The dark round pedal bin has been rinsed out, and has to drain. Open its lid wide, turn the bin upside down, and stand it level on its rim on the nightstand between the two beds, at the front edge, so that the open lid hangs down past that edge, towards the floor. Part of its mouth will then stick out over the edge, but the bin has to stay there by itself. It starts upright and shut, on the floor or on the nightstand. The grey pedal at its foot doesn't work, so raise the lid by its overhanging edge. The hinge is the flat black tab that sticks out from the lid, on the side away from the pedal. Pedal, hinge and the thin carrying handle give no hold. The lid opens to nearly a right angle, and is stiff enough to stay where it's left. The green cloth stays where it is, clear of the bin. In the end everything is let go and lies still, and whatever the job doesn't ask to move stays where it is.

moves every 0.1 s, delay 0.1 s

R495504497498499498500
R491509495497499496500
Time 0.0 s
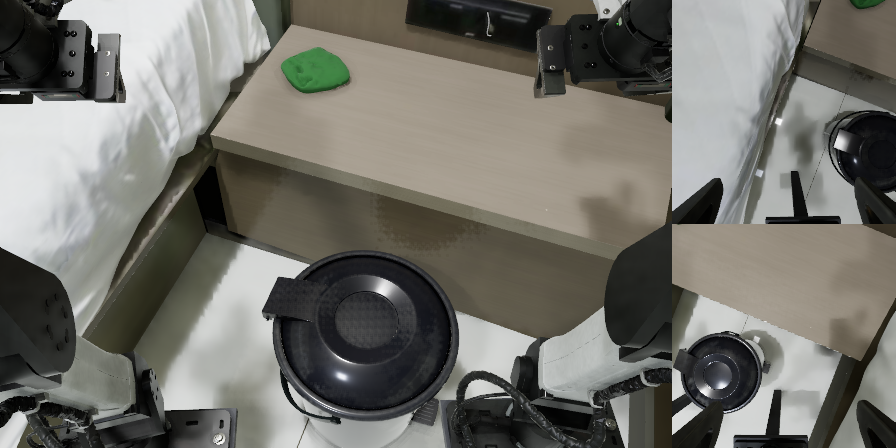C553 R571598370498590543600500504094 L435597365499589546600500502094

R481518489494497492500
R476524483493496488500
R480519482495498487500
R483517481496499485500
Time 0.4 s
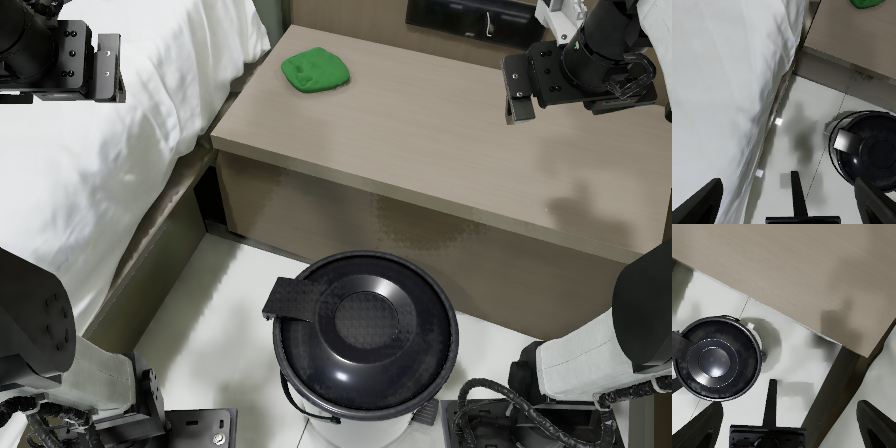C553 R563606367501594535599494514094 L435597365499589546600500502094

R486518482497500484500
R485520482497499484500
R486522481498498483500
R487522481500498482500
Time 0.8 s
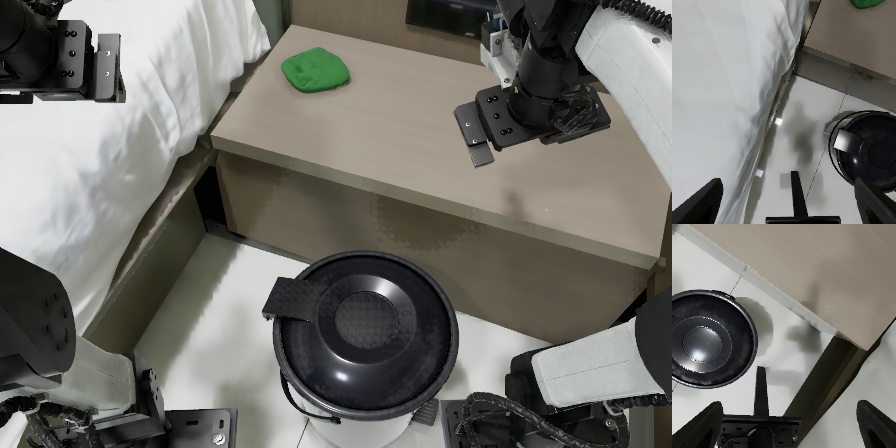C553 R554614361512595529595481524094 L435597365499589546600500502094

R489519482501498484500
R489519483502498483500
R489520483504497483500
R491518484504497484500
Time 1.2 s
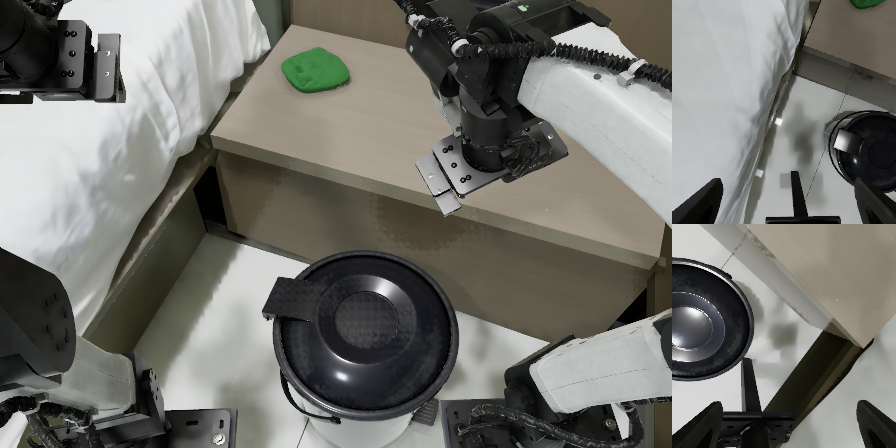C553 R547622355524593528588467534094 L435597365499589546600500502094

R491520484505496484500
R491521486506496483500
R491522486505495484500
R491524485505494483500
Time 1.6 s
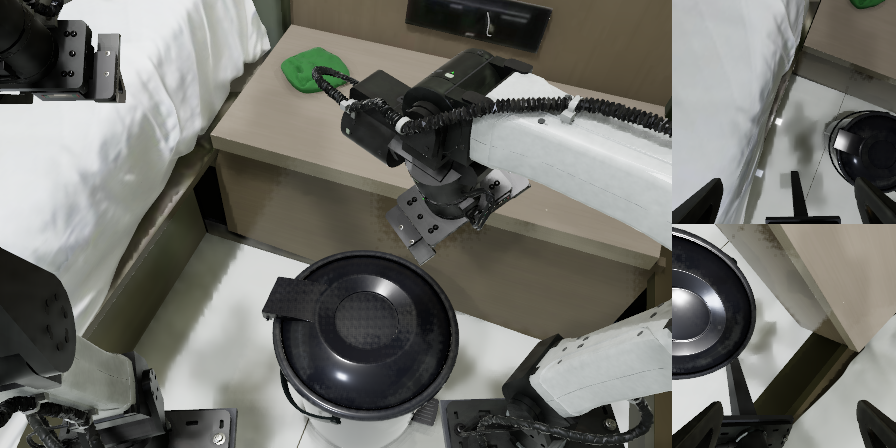C553 R540631348532589533578455543094 L435597365499589546600500502094

R492524485507494484500
R493521486507494485500
R493522485509493485500
R493522484510491485500
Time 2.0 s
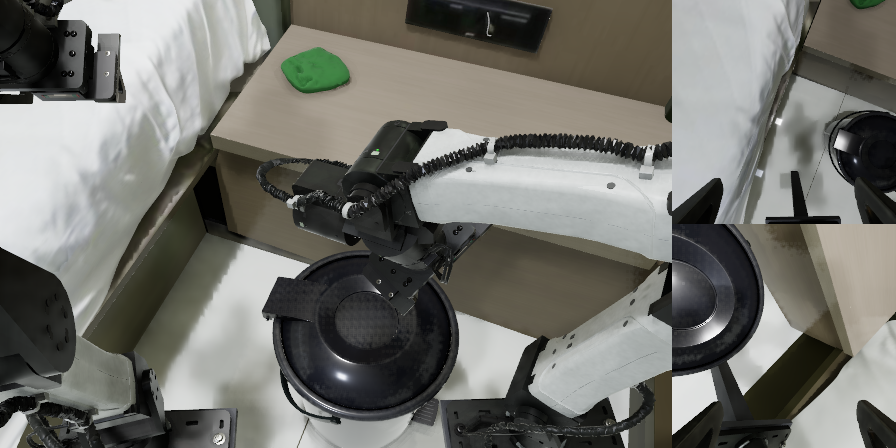C553 R535640342540583539566444551094 L435597365499589546600500502094

R495519485510492486500
R496519485511491486500
R495519484512489486500
R499514487511491487500
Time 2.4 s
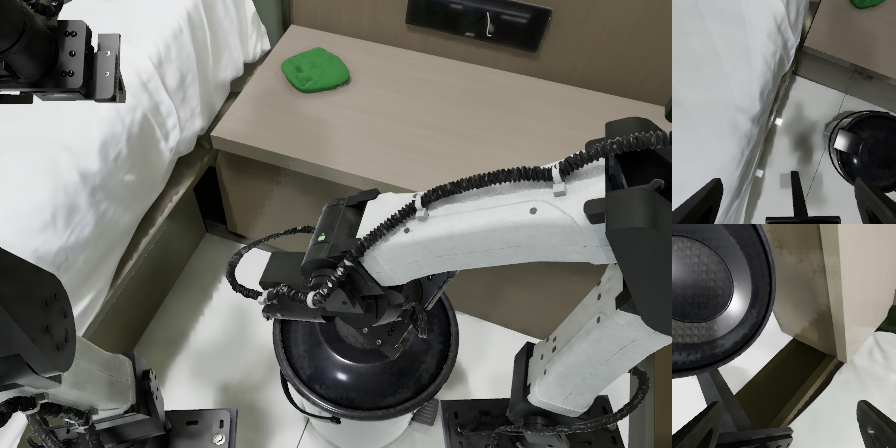C553 R530649335543575550552434555094 L435597365499589546600500502094

R499514486512489488500
R498514485514487488500
R497518481515483486500
R496518480516481486500
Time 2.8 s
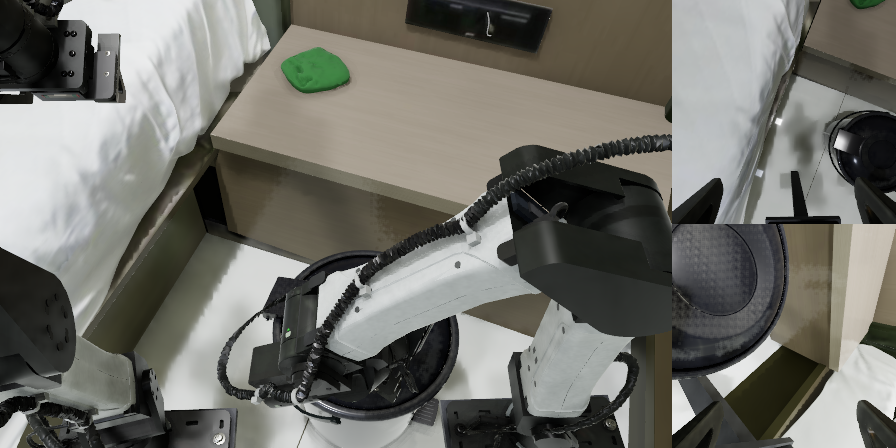C553 R527657327542566562535425556094 L435597365499589546600500502094

R496516483517481489500
R496513484517480490500
R496513484518480491500
R497513485518479492500
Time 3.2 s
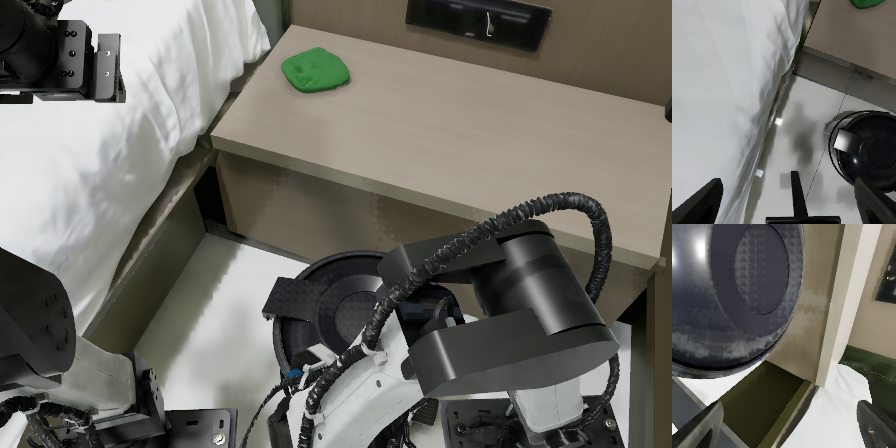C553 R524666319533554577515416553094 L435597365499589546600500502094

R497514486518478493500
R496514486517477494500
R495515488516478496500
R495514490514481497500
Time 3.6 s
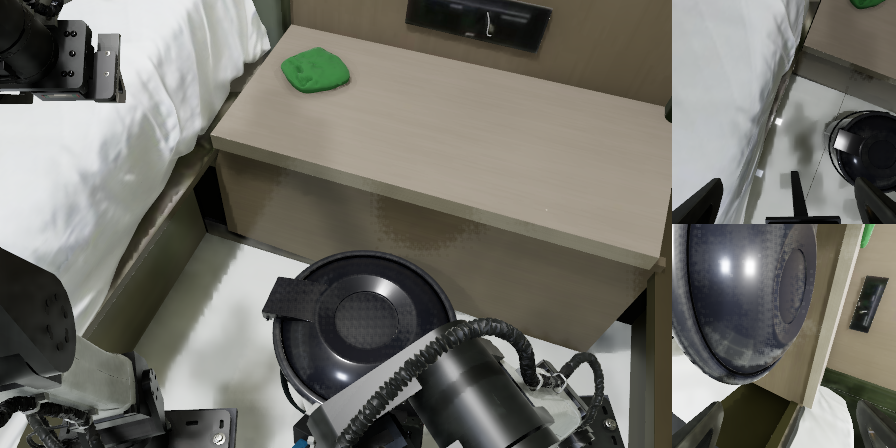C553 R523675312516542590498410543094 L435597365499589546600500502094

R494511493512484499500
R495503497510488499500
R496500500509491499500
R496499502508492498500
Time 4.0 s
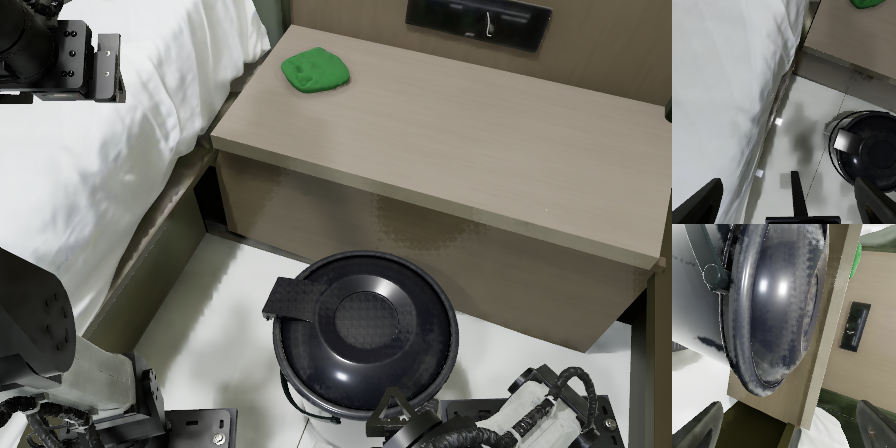C553 R522682308502536593492407536094 L435597365499589546600500502094

R497499503508493498500
R498498504508493497500
R498497504508493497500
R499497503508493497500
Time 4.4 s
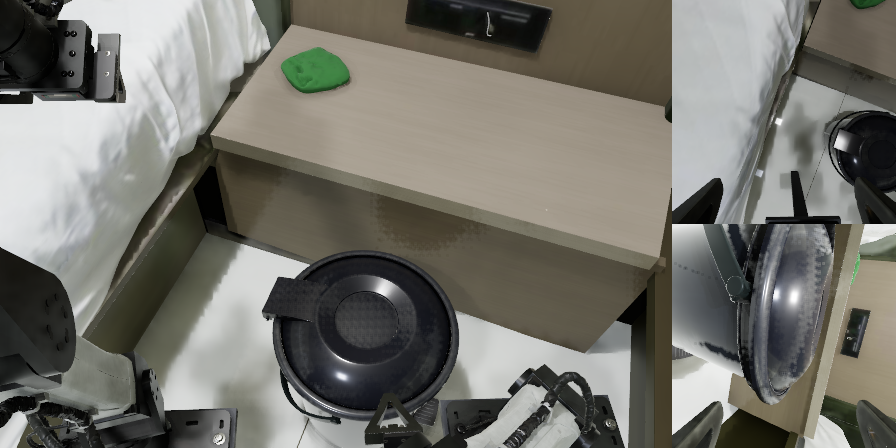C553 R521685308498535594492407535094 L435597365499589546600500502094

R499497503508493497500
R499496503508494497500
R499492504508495497500
R500490504508496497500
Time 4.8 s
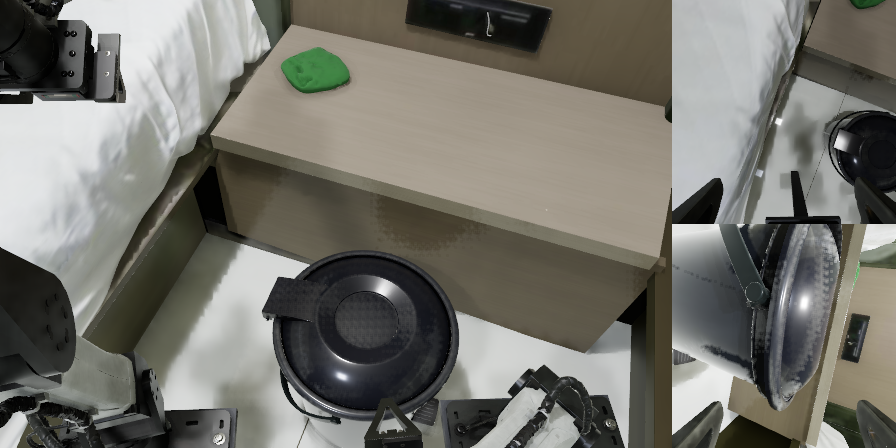C553 R521688307495535594492406534094 L435597365499589546600500502094

R501488505508496496500
R501487505508496496500
R502487505508497496500
R502487505508497496500
R502487505507497495500
